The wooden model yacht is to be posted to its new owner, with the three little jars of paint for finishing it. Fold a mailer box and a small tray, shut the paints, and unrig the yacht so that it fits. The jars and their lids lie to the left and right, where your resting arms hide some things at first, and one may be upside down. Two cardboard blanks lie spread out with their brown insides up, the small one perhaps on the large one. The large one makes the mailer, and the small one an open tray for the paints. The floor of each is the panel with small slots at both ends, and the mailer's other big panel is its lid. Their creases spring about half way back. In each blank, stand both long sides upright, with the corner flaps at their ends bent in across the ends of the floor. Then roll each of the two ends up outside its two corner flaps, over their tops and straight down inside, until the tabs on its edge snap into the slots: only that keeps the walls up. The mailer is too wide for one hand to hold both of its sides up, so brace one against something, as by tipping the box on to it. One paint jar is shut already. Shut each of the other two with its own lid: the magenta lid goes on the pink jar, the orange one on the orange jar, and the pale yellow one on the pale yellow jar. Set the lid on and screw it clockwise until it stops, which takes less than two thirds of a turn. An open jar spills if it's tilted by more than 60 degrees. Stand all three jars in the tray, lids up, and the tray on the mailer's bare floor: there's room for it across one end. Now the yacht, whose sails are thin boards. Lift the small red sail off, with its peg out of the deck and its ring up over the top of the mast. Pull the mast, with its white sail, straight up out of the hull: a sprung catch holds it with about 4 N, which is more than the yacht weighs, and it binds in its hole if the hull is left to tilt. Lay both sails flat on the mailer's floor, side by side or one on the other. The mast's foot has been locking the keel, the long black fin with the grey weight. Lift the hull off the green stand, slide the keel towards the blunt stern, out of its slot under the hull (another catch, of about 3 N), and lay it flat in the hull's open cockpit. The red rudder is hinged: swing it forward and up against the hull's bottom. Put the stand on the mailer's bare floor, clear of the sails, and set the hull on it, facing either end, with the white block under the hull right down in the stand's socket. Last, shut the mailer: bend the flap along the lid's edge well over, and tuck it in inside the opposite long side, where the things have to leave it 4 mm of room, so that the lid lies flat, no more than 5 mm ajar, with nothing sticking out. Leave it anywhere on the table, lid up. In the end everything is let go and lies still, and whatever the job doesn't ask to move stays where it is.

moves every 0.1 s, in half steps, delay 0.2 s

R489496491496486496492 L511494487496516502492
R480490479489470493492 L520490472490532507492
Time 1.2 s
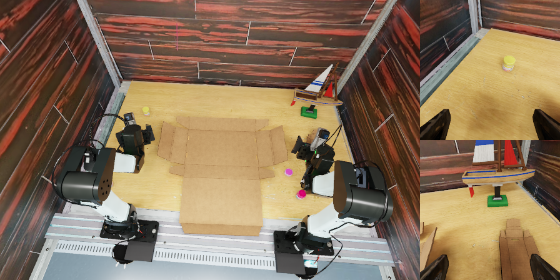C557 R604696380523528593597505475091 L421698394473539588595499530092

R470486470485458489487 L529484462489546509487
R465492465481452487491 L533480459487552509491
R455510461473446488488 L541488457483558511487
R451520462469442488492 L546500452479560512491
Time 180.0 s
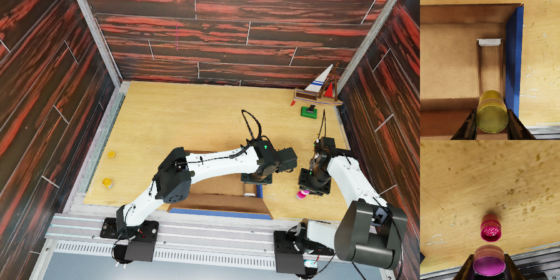C557 R590705327499600499593500464031 L540696337504597526600499491031

L494496494502498506490
L492498495
L492498495
L496498498
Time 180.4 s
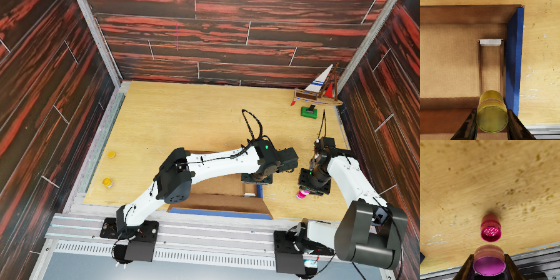C557 R590705327499600499593500464031 L540696337502597526600500491031

hold
hold
hold
hold
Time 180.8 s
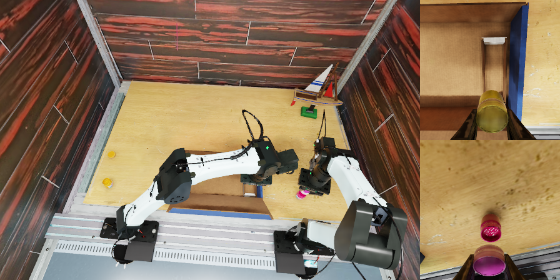C557 R590705327499600499593500464031 L539696336500596527600502492031

hold
R502514500 L504514498
R502526500 L506528494
R504540498 L505540492
R501550492 L505550488
R501538492 L505538492
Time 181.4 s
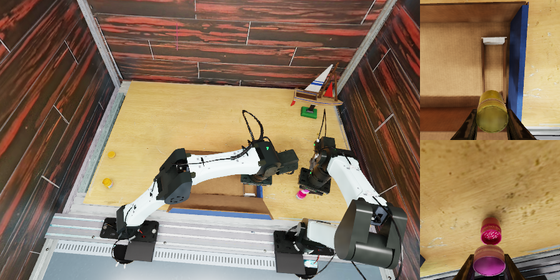C557 R590707328500600500593501464031 L539697336500596527600502492031

R500522496 L506524496
R500516496 L504522500
R499520492 L502530500
R499524488 L498538500
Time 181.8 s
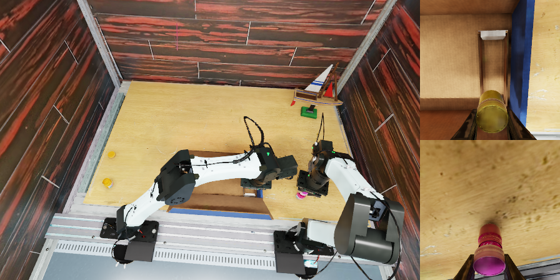C557 R590711328499600500593500464031 L539701335500596526600502491031

R497526486 L498540500
R497526488 L500542500
R497526488 L502542500
R497522488 L502538496
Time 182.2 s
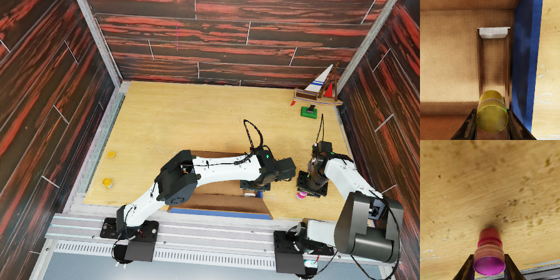C557 R591713328500600500593501464031 L539705335500596526600503491031

R497518490 L501534492
R497512490498500500516 L499528488
R497512488496500500516 L499524484
R497512486496500502512 L497526488
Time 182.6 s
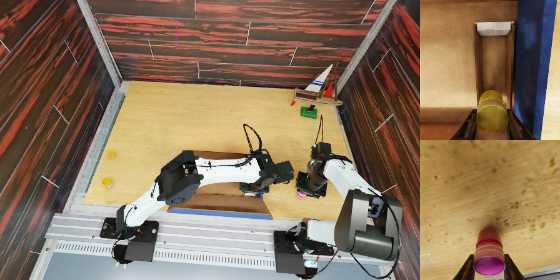C557 R591714328500600501593501464033 L539710334500596526600502491031

R497512484 L498526494
R497516488 L498520500
R500516494 L498514500
R500518500 L498512500
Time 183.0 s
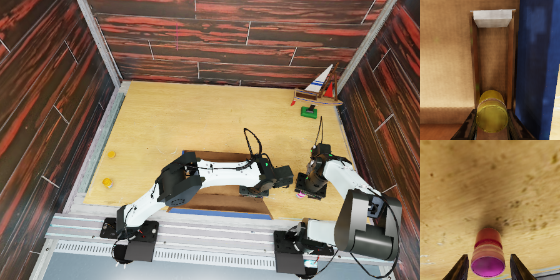C557 R591716327499600500593500464046 L539713333500596526600502491031

R502518504 L496512500
R502516504 L494512500
R502512504 L494512500
R500506502 L494510500
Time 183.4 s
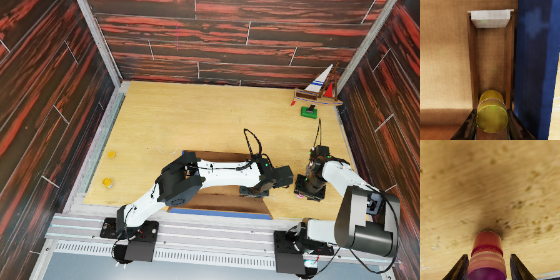C557 R591718327499600499593500464046 L540713333501596527600502491031

L496506500
hold
hold
hold
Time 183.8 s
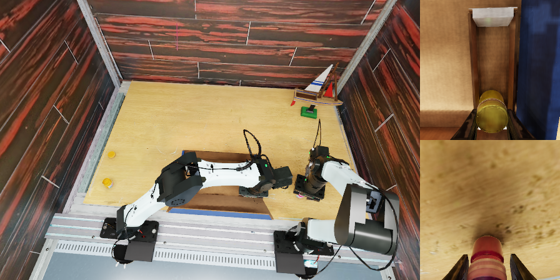C557 R591719327499600499593500464046 L539714333500596526600502491031

L498502500500498500514
L498502500500498500509
L498502500500500500505
hold
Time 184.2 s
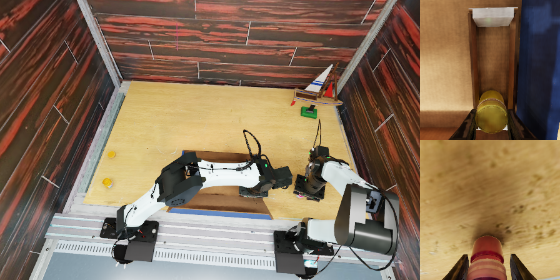C557 R591719327499600499593500464046 L539714333500596527600502492038

L502496500
L502494500
L502494500
R500500500500500500473 L502494500
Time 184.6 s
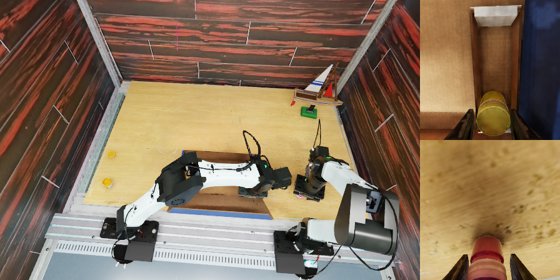C557 R591719327499600499593500464046 L539715333500596527600502492040

R500500500500500500473 L502494500
R500500500500500500485 L504494500
R500500500500500500489 L504494500
R500500500500500500489 L504494500
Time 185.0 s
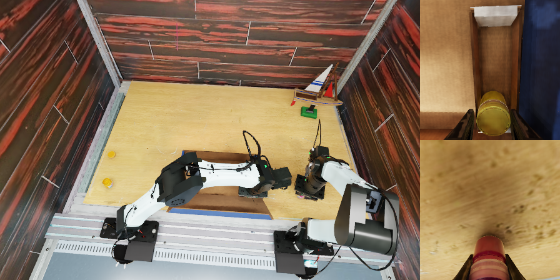C557 R591719327499600499593501464031 L539715333500596527600502492040

R500500500500500500489 L506494500
L506474502
L504452502
L500428500
L494414498
L488404497
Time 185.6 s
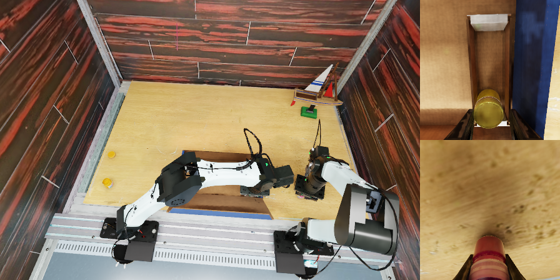C557 R591719327499600499593501464031 L541711333502596527600500492040

L482428495
R495472510502498502490 L474448500502506504500
R490444521504496504490 L468460506508512499500
R486418529506496506490 L473450512513516493500
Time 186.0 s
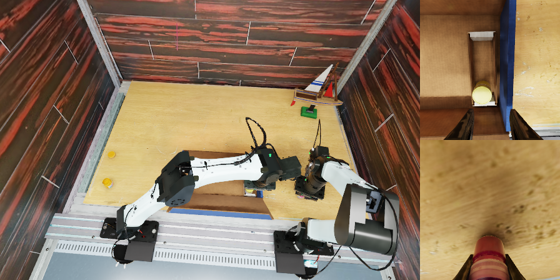C557 R591719327499600499593501464031 L543699334504596528600498492040

R478412548513494509490 L482448521519520485500
R464422553511490515490 L494452529522522478500
R454434554510488519490 L494466533524524478500
R463454539507492515490 L500476532521518482500
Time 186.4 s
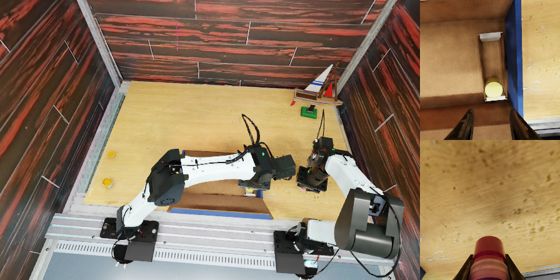C557 R590709333497600505594505466031 L538695333507595530599498484040

R459454541507492515490 L505476534523518480500
R455450546509490517490 L507472536524520478500
R448438560514488521490 L501472536526522476500
R460448549511492517490 L505466534522518478500
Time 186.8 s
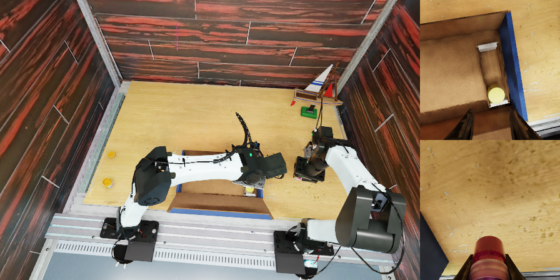C557 R584702340489599508595513471031 L536694336516592536596493474040

R455448546511492517490 L511462535522518476500
R449446544510490519490 L511464533524520474500
R440436553512488521490 L503470534526522474500
R451446544512492519490 L504468530522518478500
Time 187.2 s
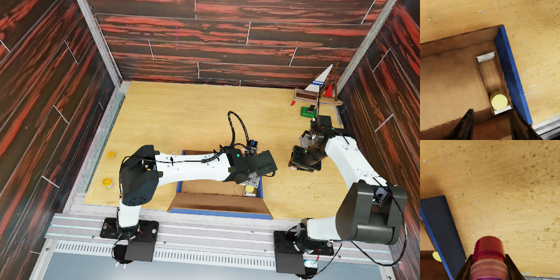C557 R579695348481597513595522477031 L535692340527587541592489464040

R447446540512490519490 L510462531522518476504
R443444539510490521490 L512462531524520474500
R434432549512488523490 L504466530524524472500
R445442540512490521490 L508466523520520476500
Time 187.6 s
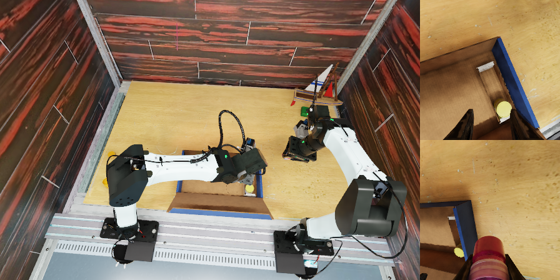C557 R572688355472595517594530484031 L533691343537581545588486454042

R444442534512490521490 L514460523520522472500
R438440531510488523490 L516458523522524470500
R429430540512486525490 L508462523524526470500
R438440533510488521490 L510460521520522474500
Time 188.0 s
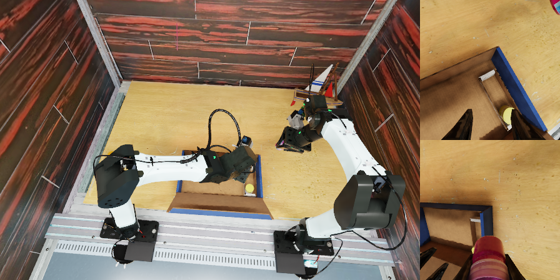C557 R565681361463591520592539492031 L531690346546575548582484445043

R438440527510488523490 L516454521522524472500
R434438523508488525490 L515454519522526470500
R424428528510484527490 L508456521524528470500
R436436523510488523490 L509458517522522472500
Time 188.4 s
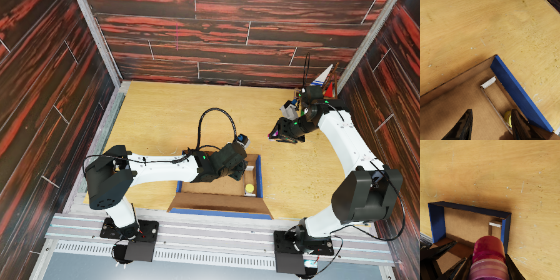C557 R557673366454586521588547501031 L530689350556568548575483437043

R457456511505492518490 L512450519526528468500
R476474502501498512490 L510444523531534463500
R484482501501498508490 L502442530537540459505
R486482503502500506490 L502436532541544457505
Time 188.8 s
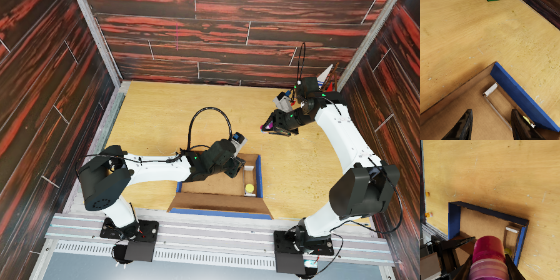C557 R550667369445581521584554508031 L529689353565560546567482428043

R486482505502500506490 L506428526543548455500
R486482505502500506490 L510422521546550452500
R488484505 L509426517546550452500
R490488503 L507438513547552456500
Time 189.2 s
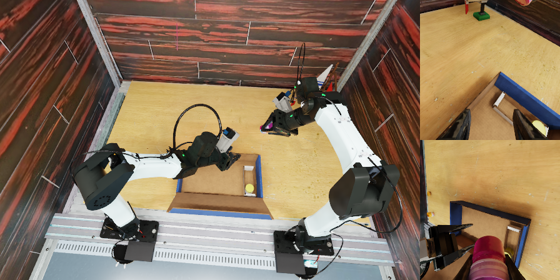C557 R549667369444580521583555507031 L525687361579544542554483417047

R494496502 L501444510545552458500
L498442506547552458500
L494440504549552458505
L492440503549552458505
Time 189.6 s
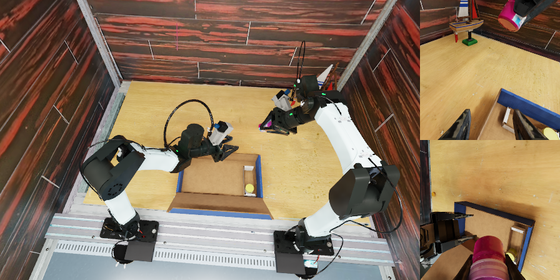C557 R548665369443579521582557507031 L524683368592524532535488407047

L492434503551552458500
L490426505553552456500
L486428501553552458500
L482436497551550460500
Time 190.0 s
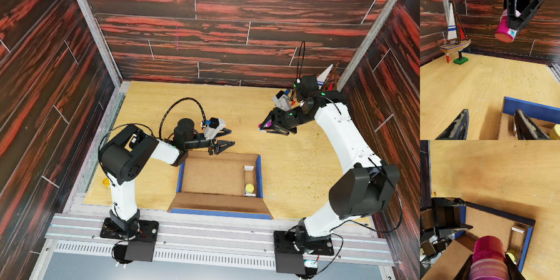C557 R548665369443579521582557507031 L523681374599505515515498401051

L511446481540538471500
L536454467529528482500
L549462462517518489500
L542476467512512493500
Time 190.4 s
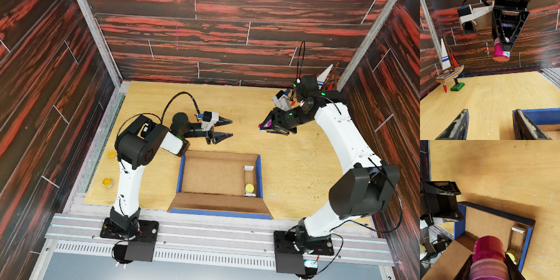C557 R548665369443579521582557507031 L523674379599487497499516401051

L535488479506506496500
L529496492
L530498496
L530500494
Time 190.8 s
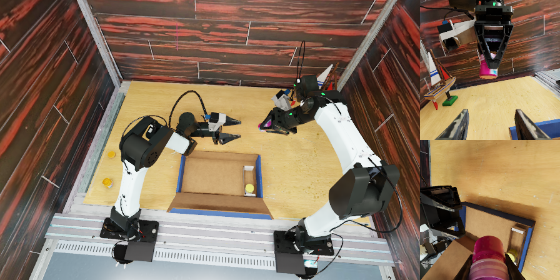C557 R548665369443579522582557508031 L530669374598484489493521402051

L528502494
L524502498
L522502498
L522502498
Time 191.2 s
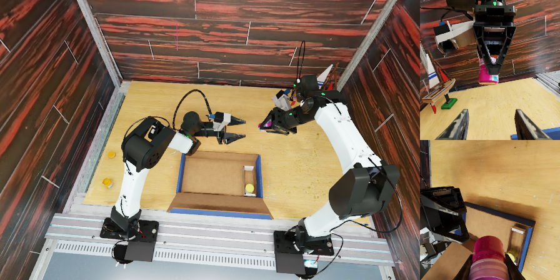C557 R548665369443579522582557508031 L534668373598484489493521402051

L520504496
L516504497
L510504497
L506504498
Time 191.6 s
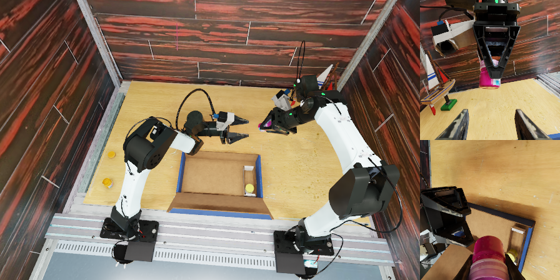C557 R548665369443579522582557508031 L536668373598484490493521402051

L504504496
L504504496
L504502496
L502498496
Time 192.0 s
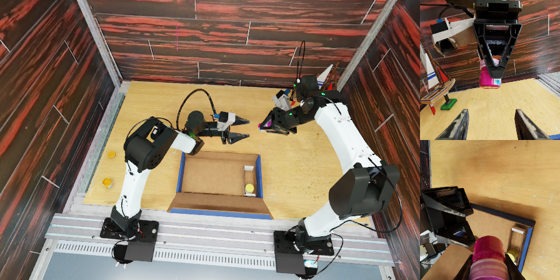C557 R548665369443579522582557508031 L537669374598485490493520402051

L500496498
L500494498
L500494498
L500496500
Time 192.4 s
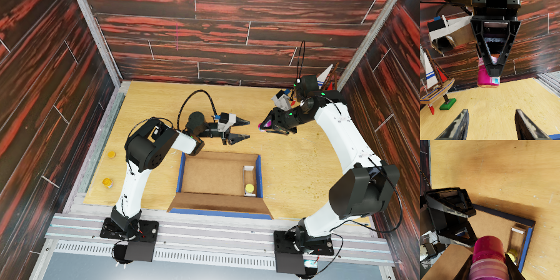C557 R548665369443579522582557508031 L537669373598485490493521402051

hold
hold
hold
hold
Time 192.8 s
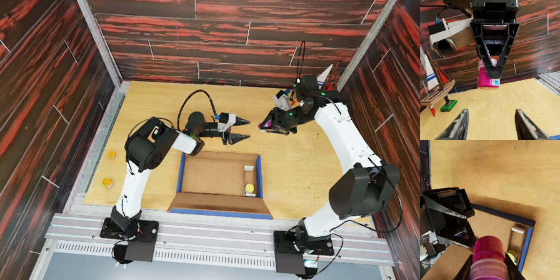C557 R548665369443579522582557508031 L538669373598484490493522403051

hold
L518494499
L538486497
L554480496
L560486497
L540502503494498506500
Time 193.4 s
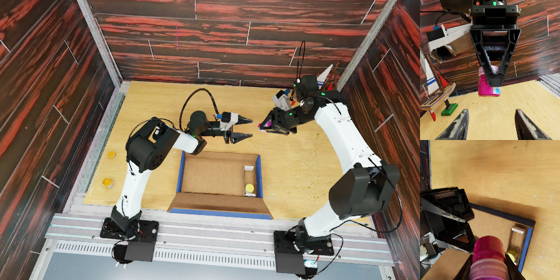C557 R548665369443579522582557508031 L541666373598482489493524403051

L525514508492496507500
L513520511493496509500
L513516509492498507500
L514510505494498504500
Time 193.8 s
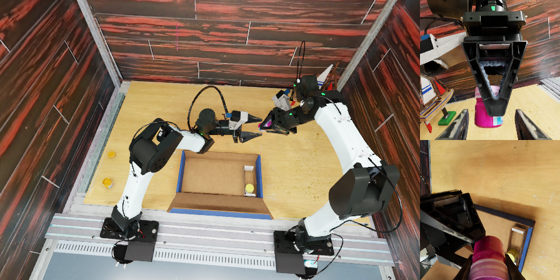C557 R548665369443579522582557508031 L547663371598482488493525403051

L510508501
L506510502
L504510502
L502510504
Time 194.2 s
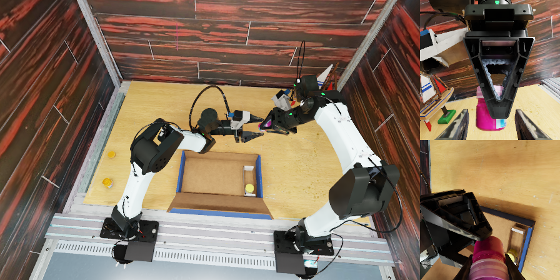C557 R548665369443579522582557508031 L549664372598483489493524403051

L502510504496500504468
L502508502496500504468
L502506502498500502482
L502506500498502502488
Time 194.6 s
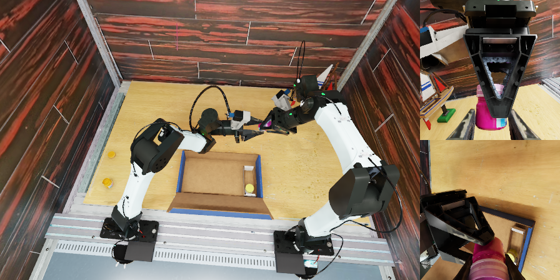C557 R548665369443579522582557508031 L549664372598484490494523403034

L502506500498502502488
L500504500498502502488
L500504500
L500504500
L500504500
